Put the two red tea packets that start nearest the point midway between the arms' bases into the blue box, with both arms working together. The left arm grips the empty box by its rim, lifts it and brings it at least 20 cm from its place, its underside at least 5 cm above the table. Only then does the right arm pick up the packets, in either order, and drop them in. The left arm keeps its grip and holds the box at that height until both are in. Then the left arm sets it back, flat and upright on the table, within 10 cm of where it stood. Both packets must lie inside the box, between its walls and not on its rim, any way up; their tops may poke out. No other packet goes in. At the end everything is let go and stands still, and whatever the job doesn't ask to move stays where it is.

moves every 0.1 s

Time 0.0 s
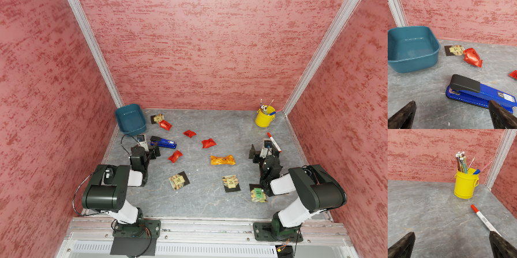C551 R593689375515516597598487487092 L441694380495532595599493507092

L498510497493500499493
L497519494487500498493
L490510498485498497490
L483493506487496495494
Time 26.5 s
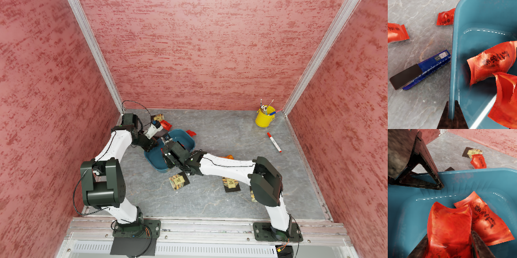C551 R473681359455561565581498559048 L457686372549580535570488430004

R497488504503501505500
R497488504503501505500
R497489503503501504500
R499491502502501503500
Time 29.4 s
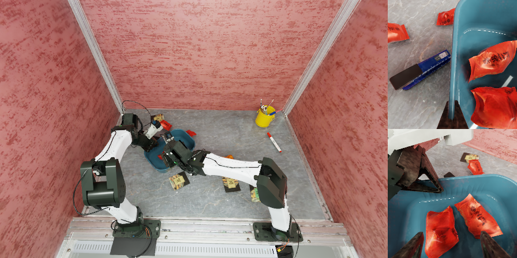C551 R476673357454559566581498558071 L457686372549580535570488430004

R544458466500500499508 L493497503499496500496
R554459464500500500508 L487494507497492499496
R558474469500501499511 L467486523498483500496
R556486474499501498507 L448479539500474500496
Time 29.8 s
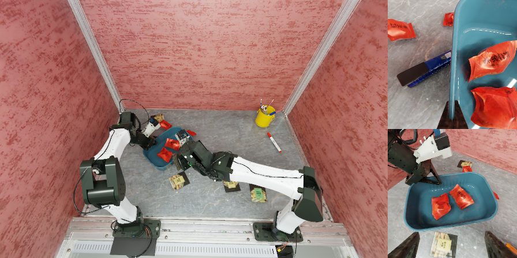C551 R492655345450555567581501559083 L452684376547580538576486436004

R541501483499501496511 L431478550501465501496
R528510488498501495508 L424481553500460502496
R513515494498501495505 L424489552500457502496
R506517497498500495500 L424494551500456502496
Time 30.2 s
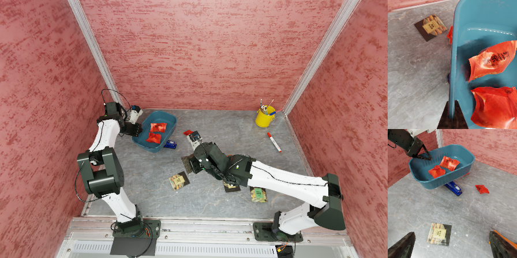C551 R501652341451555567581501558092 L431679392530580552594486468004

R502516499498500496500 L424500549501455502496
R501514500499500497500 L422502550502454502496
R501512500499500497500 L421508552503455503496
R501512500 L420513554504456503496
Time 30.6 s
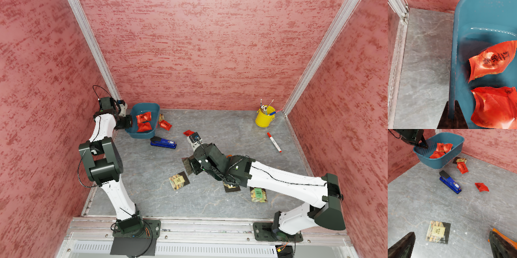C551 R501654341452556567581500558092 L411684407507582557599486508004

R500508500 L426523551505463504496
R499506501 L433530547506468504496
R499505501 L447535534505478504496
R499504501 L456534527505485505496
